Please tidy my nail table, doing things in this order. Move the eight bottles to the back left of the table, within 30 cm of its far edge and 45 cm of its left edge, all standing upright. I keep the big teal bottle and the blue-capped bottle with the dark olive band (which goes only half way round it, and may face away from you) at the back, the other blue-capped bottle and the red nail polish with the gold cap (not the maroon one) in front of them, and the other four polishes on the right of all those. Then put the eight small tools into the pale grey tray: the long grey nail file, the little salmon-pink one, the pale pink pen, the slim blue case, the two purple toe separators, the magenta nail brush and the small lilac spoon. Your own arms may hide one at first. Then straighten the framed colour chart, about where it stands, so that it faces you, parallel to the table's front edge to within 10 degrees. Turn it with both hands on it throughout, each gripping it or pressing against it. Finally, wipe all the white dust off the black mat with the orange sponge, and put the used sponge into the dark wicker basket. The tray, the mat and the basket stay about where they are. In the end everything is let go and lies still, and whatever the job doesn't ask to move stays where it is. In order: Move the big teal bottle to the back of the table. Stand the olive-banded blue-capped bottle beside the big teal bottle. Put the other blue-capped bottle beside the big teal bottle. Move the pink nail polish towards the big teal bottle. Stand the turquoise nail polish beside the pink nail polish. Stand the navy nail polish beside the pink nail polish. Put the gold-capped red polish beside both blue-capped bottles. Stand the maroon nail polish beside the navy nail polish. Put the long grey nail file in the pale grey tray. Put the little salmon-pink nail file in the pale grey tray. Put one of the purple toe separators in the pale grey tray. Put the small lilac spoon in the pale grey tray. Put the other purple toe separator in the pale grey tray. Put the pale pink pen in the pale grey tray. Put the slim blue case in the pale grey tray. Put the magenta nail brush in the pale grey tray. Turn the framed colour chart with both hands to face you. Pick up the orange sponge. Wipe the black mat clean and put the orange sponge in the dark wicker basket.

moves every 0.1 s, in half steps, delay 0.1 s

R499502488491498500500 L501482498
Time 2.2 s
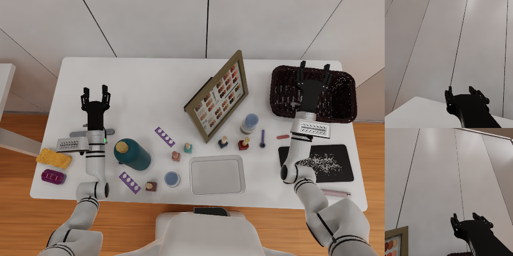C572 R584650350517467593598499482062e569637237 L412668342495483598598480502062e423641226

R496506478479498500500 L501464498
R502510454467496503500 L508444472492512507494
R499514443460496504500 L511436449482522513494e412464375
R499516434453496503500 L507452422475528521500e384432382
R496516430448494504500e383516388 L513478412472534524500
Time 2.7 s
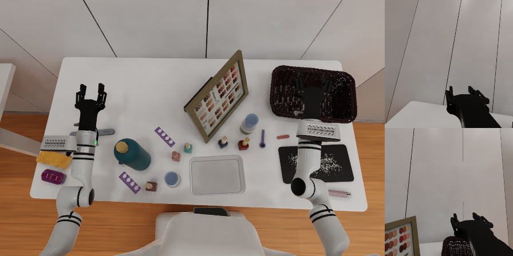C572 R582653342514493599599493486062e576639212 L416656336507491599599485492057e413636209

R493512428449494507500e375512429 L514490410471534525500
R493520424444496504500e441502462 L517490412470536527500
R506524420439498495500 L520490411470538527500e396342483
R508514425444496491500 L519492413470538527500e412332503
R490510434447492497500 L519490413471536525500
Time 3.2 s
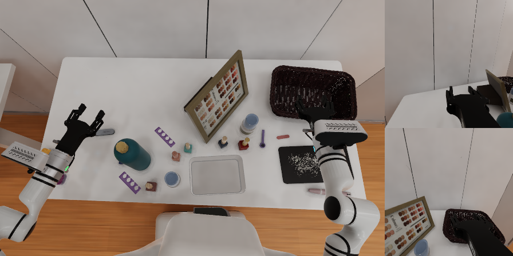C572 R580658324508541591600492494062e565640200 L421652314537520591593498463057e387606196

R486506436449490498500e615480574 L522488412471536525500
R488506437449490498500e624466595 L522490412471538525500e481334544
R494504438449490493500 L520490411471538525500e499340558
R489504440450490496500 L516488418472536524500
R489504440451490499500 L518488423474534523500
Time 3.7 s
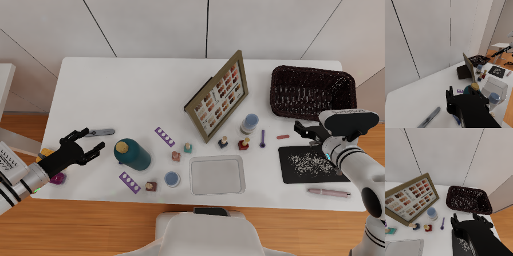C572 R577662305503579561600493505062e587634221 L427649292556551566576502435057e379567204

R492506437448492500500 L512492443482526517500
R491506436448492500500e541430581 L509494457486518513500
R490506443453492500500e540432562 L504496480494510508500
R499506443454492498500 L504498493
R496504457464494499500
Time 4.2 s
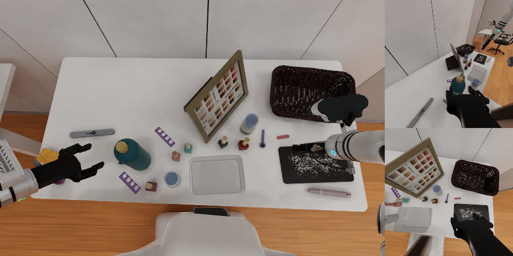C572 R574664290500597523599497513062e596621241 L430648281559564549563501423057e384550211

R496502469475496500500 Le502492513
R499502484487498500500 Le502492513
Re507488504 L501496503
hold
hold
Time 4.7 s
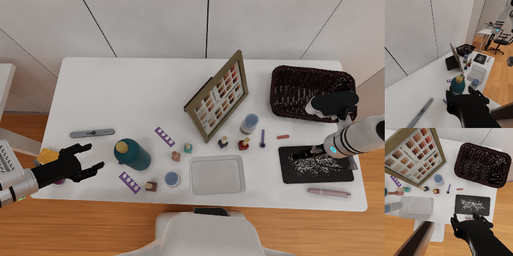C572 R574665283499600503599500516062e598614247 L430648281559564548563501422057e385549212

hold
hold
hold
hold
L511502497509500487500
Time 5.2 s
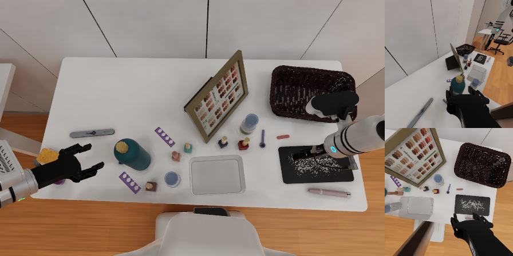C572 R574665283499600503599500516062e599613247 L430648281559565549563501422057e384550212

L520504492520498475500
L538522509514496478500
L554534531506496485500
L562534542505500491500
L558534540
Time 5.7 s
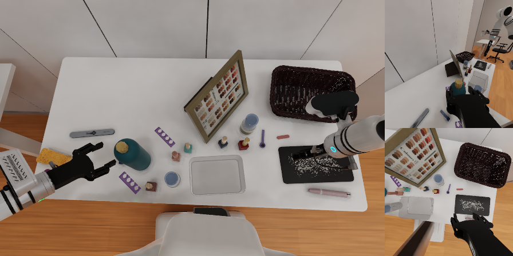C572 R574665283499600503599500516062e599613247 L437653284566551555564500423057e379565209

L544524532e490538536
L533516522e494522533
L518508514500500500460
L510500503500502500460
L504500500500500500460
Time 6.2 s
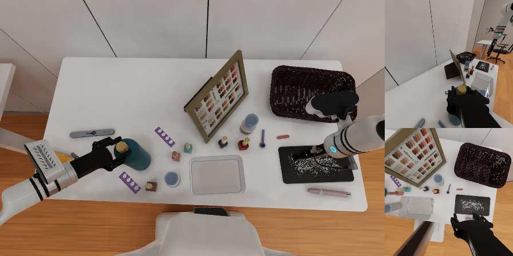C572 R574665283499600503599500516062e599613247 L445658290566550555564501423037e377573214

L502500501500500500471
L502500501500500500471
L502500501499500497471
L501482498
L501464498
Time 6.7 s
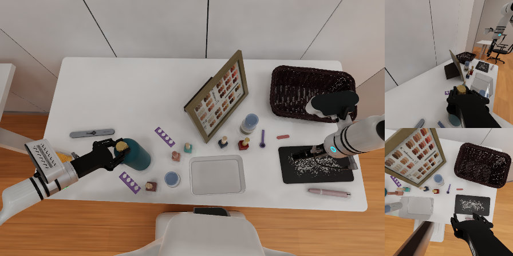C572 R574665283499600503599500516062e599613247 L445658290567550555564500423030e377573215

L504450502
L507448504
L506468501
L504484500
L504492500
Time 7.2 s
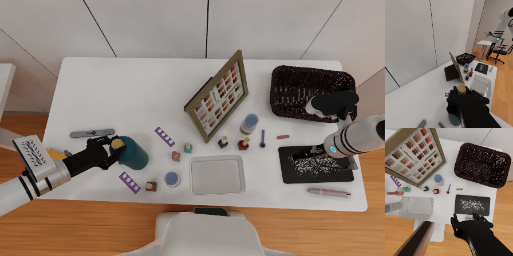C572 R574665283499600503599500516062e599613247 L445650290566551555564500423030e378565214

L506490501
L506490501
L505490503
L504494502
L504496502
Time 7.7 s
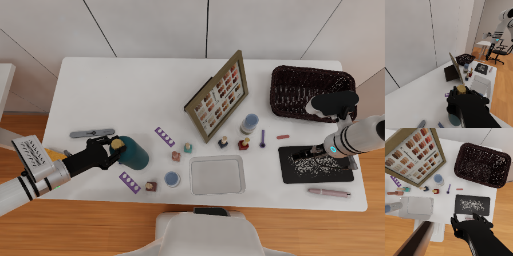C572 R574665283499600503599500516062e599613247 L445649289567550555564500423030e378565214

hold
hold
hold
hold
L486500518499494502490
L475500534499488502490
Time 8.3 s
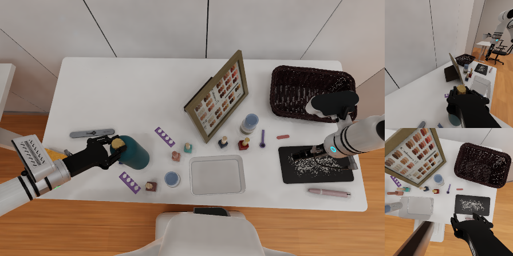C572 R574665283499600503599500516062e599613247 L445649290567550555564499423030e378565214

L455502564502476501490
L442502585502468501490
L431502597500464500490
L431500601500464500490
L431498606500462500490
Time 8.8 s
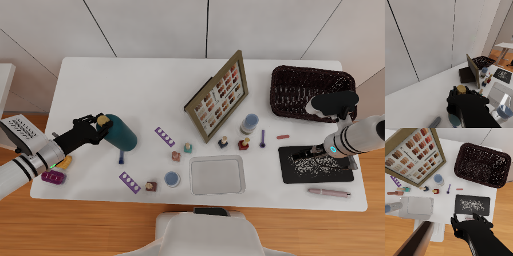C572 R574665283499600503599500516062e599613247 L431649309550551570581500442030e377570216

L431498604501462498490
L432500602503462499490
L430502603500462500490
L432500602500464500490e506570544
L433498605502464501490
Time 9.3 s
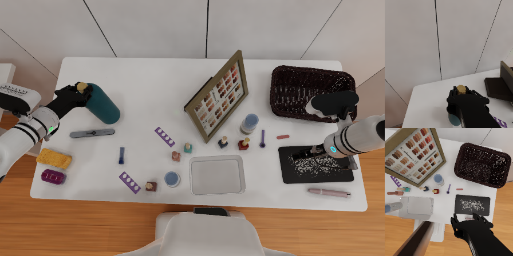C572 R574665283499600503599500516062e599613247 L412649336523551583596501473030e377584222

L435496606503462499490
L434498603501462498490
L436498604500464500490
L436496604502464501490
L460518572502476501490
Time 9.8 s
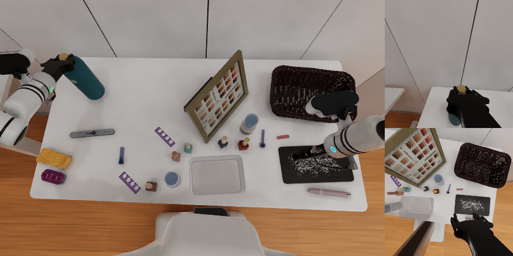C572 R574665283499600503599500516062e599613247 L393650362493551586600500508030e384600238

L483542541500488500490
L494548515
L498534504
L502514501501502503527
L500506500501500503527
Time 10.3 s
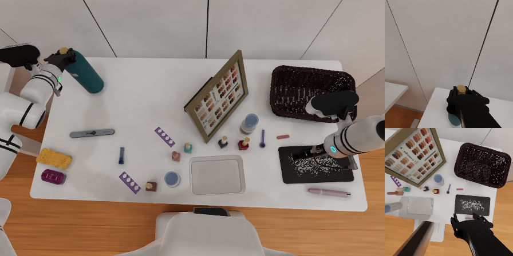C572 R574665283499600503599500516062e599613247 L389657370486550585599500516032e391607247

L496502500499500502522
L496512495497500501505
L494510494
L492510494
L497510494
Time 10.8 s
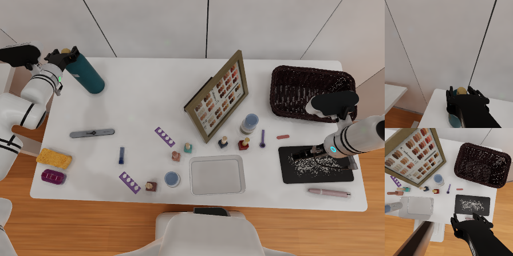C572 R574665283499600503599500516062e599613247 L389656371486549586599500516055e391607247

L499506497
L498504499
hold
hold
hold
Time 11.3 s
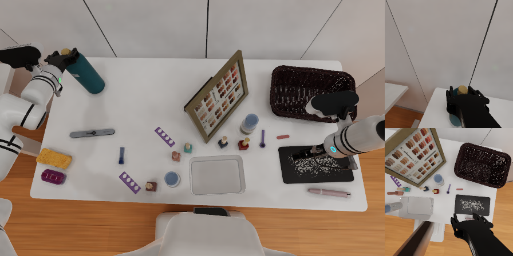C572 R574665283499600503599500516062e599613247 L389657370486550585599501516055e390607246

hold
L504486484
L505472469
L516454448499502502507
L532444431499504502507
L572462441496514503500
L599488453493520505500
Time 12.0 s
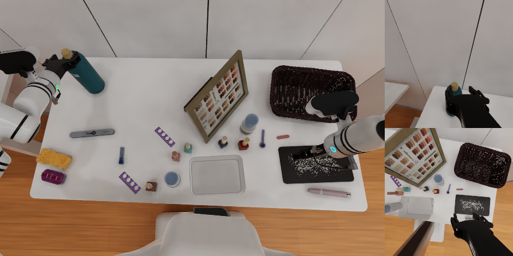C572 R574665283499600503599500516062e599613247 L397649359489551585599500512061e386605240

L616500460491524504500
L617498462492524503500
L617496462494524503500
L618498461494524503500
L622498462492526503500
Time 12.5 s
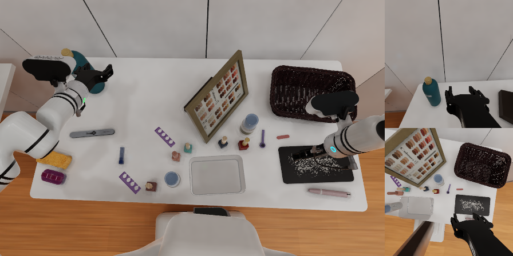C572 R574665283499600503599500516062e599613247 L426648348505557582600504491061e386603242

L622498462492526503500
L622496462494524503500e532510546
L624498462492524503500e539512550
L626498463492526503500
L624496462493526501500
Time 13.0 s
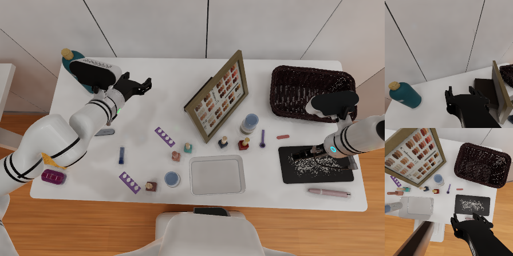C572 R574665283499600503599500516062e599613247 L457649338520564574595505469061e393604253

L624496462493526501500
L623498461494524503500
L623500461494524503500
L625504460492526503500
L622516462492526503500
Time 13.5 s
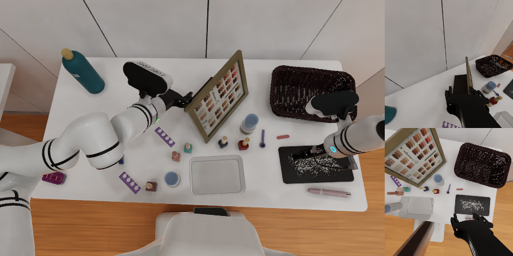C572 R574665283499600503599500516062e599613247 L488649328534569564586505449061e408604267

L617528462492524503500
L613548462492522503500
L610560463495522502500
L597576466495520502500
L589584468493518501500
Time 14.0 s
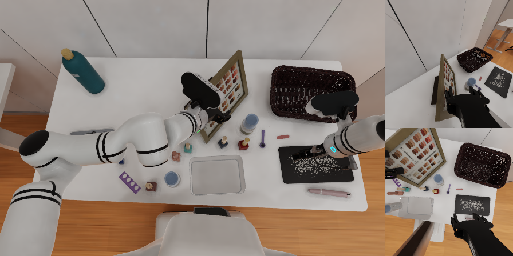C572 R574665283499600503599500516062e599613247 L514658320543573552575503433061e426607273

L580586472493514501500
L578582473495514502500
L559562479496512503500
L542544484497508501500
L519520494
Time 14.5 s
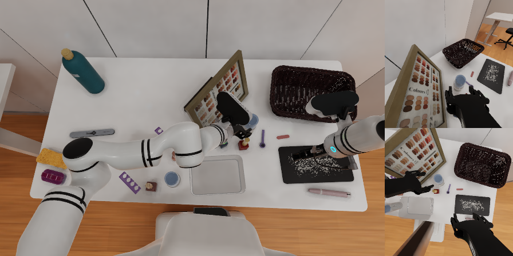C572 R574665283499600503599500516062e599613247 L534680313549577542564501423061e440614271

L506506497
hold
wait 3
L512508511
L524516519
L535528523
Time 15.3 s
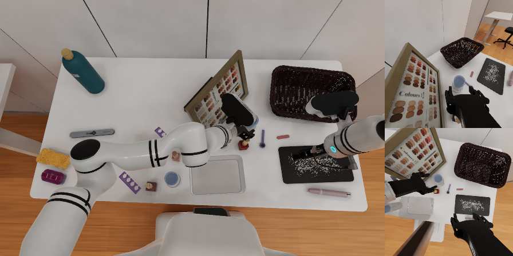C572 R574665283499600503599500516062e599613247 L537683314549577541563501423061e444615270

L541538526
L531534519e542488502
L521524511e529484504
L510510507500500500460
L504504502500500500460
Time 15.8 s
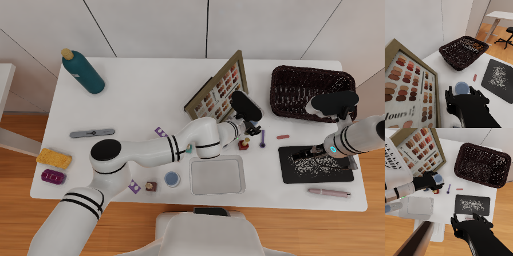C572 R574665283499600503599500516062e599613247 L544690319549577541564501423055e453613270

L501500498500500500460
L499500497500500500460
L501502498500500500460
L500500500500500500460
L498484499
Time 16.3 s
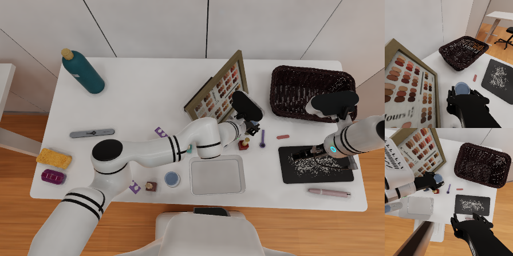C572 R574665283499600503599500516062e599613247 L545690319549577541564500423041e454613270

L498466499
L502452505
L502452505
L503470504e494474515
L503486504e497482510
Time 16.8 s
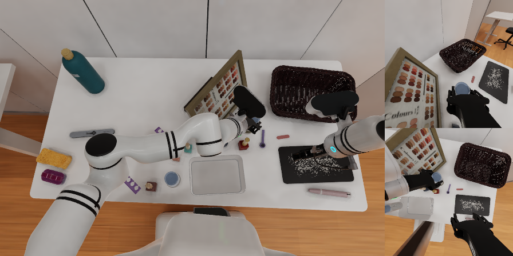C572 R574665283499600503599500516062e599613247 L544682318549577541564500423041e452610272

L500494504
L501496503
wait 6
L492482503500498500490
L486462506500496500490
L472428515500492500490
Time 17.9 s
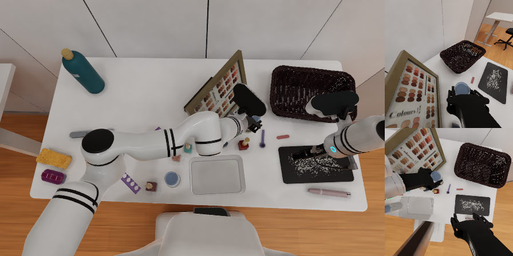C572 R574665283499600503599500516062e599613247 L544679319549577541564500423041e451606274

L461404518500490500490
L454388523501488498490
L451386524501488498490
L451384524502488501490
L451382524502486501490
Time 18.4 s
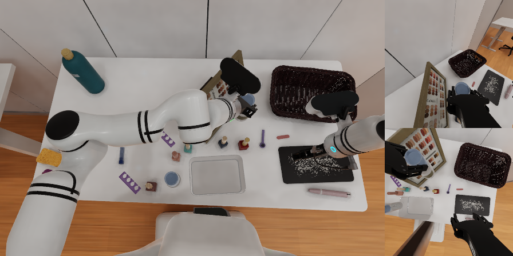C572 R574665283499600503599500516062e599613247 L533654323545577545571499430041e443594279

L449384523502486501490
L444386525502486501490
L430398531503482499490
L418408536503478499490
L399436542500474500490
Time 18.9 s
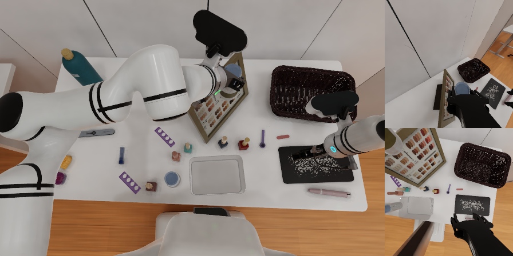C572 R574665283499600503599500516062e599613247 L518627329538577552581500441041e435578280

L391452544500472500490
L379478545499468502490
L380490547500468500490
L378500546500468500490
L377500548500468500490
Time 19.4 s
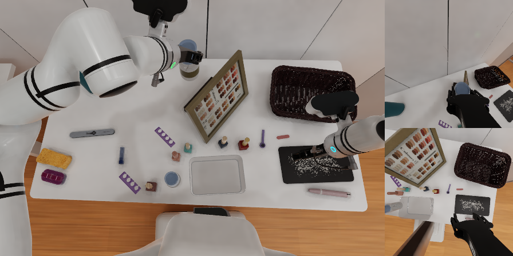C572 R574665283499600503599500516062e599613247 L490619340523577560593500464041e422572277

L378500546500468500490
L378498546500468500490
L376502546500468500490
L378504546500468500490
L382522544500470500490
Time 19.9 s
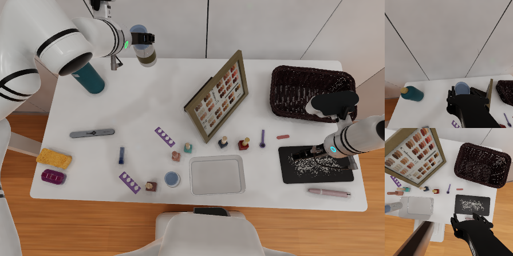C572 R574665283499600503599500516062e599613247 L462619351507577564599500488041e412572273

L387540542500470500490
L398570534498472499490
L412586530498476499490
L430606522497482501490
L441614518498486499490
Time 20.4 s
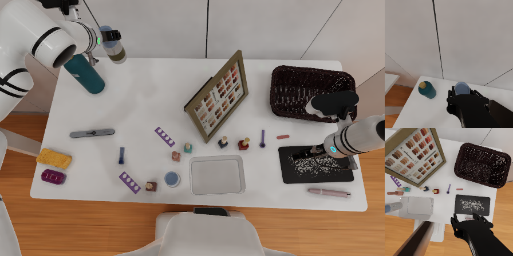C572 R574665283499600503599500516062e599613247 L433633363490576564599500515041e406580271

L452622513498488499490
L451622512497486501490
L455622512497488501490
L454620514498488499490
L455620512498488499490
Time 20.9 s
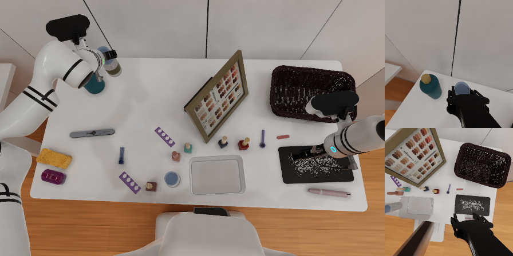C572 R574665283499600503599500516062e599613247 L420662368483576563597500526041e408595270

L456620511498488499490
L475602505498492499490
L489586499
L503558499
L504538497
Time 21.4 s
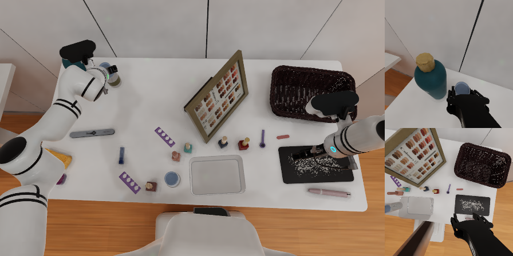C572 R574665283499600503599500516062e599613247 L412687370479576561594500533041e416606270

L504516500500500500521
L503506499500500500521
L503502499500500500518
L501504498
L502504496
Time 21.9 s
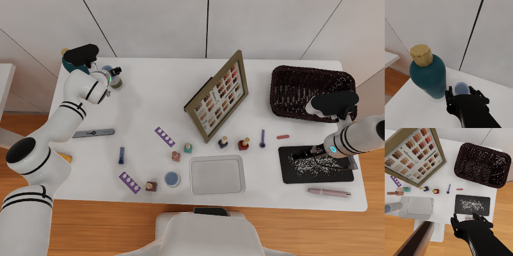C572 R574665283499600503599500516062e599613247 L412689370479576561594500533061e419608270

L502504496
L501504498
hold
hold
hold
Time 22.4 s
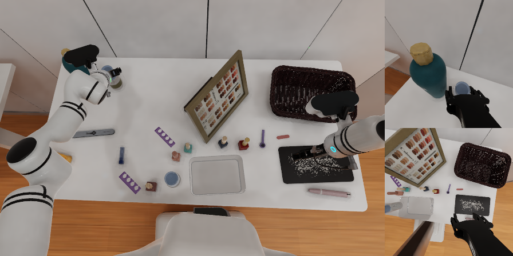C572 R574665283499600503599500516062e599613247 L412690370479576561594500533061e418608270

hold
L506482489
L509466480
L508442459501506503500
L514428439501508503500
L527456415504526500500
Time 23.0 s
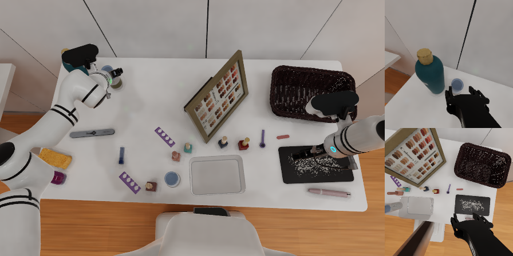C572 R574665283499600503599500516062e599613247 L417682364481576562595499531061e409606265

L540488399511542497500
L539512383509546496500
L541514384509548496500
L543512385509548496500
L543514385509546496500
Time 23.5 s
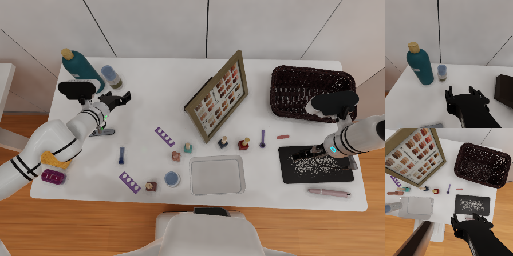C572 R574665283499600503599500516062e599613247 L429678341507571570600494496061e388605245

L545512386511548497500e467492396
L546514384509548496500e474484407
L545514386508544493500
L546512387508546493500
L545512388509548496500
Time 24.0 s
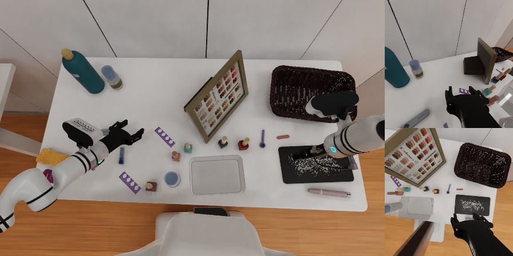C572 R574665283499600503599500516062e599613247 L445681309545562564585493447061e380601221

L546512391511546497500
L549510390511548497500
L550510388509548496500e498486517
L545510397509546496500e498490529
L544508408510542494500
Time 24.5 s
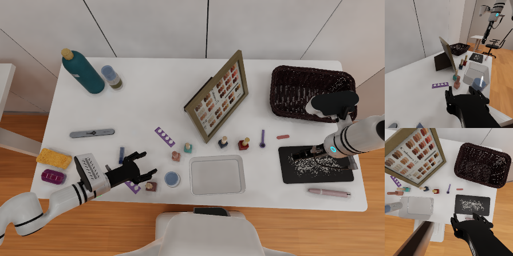C572 R574665283499600503599500516062e599613247 L459683279572554543553497415061e378596220

L533506429508534497500
L526504446504524497500e504500527
L512502477503512499500
hold
hold
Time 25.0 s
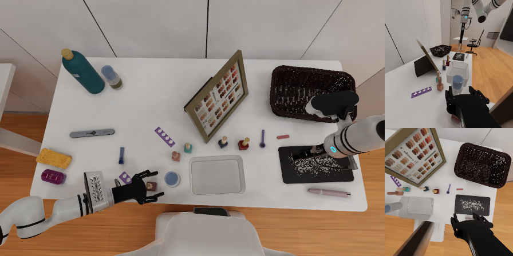C572 R574665283499600503599500516062e599613247 L466684265582550528533500406061e379597225

hold
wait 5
L515504506
L530508511
L551512515
L558516519
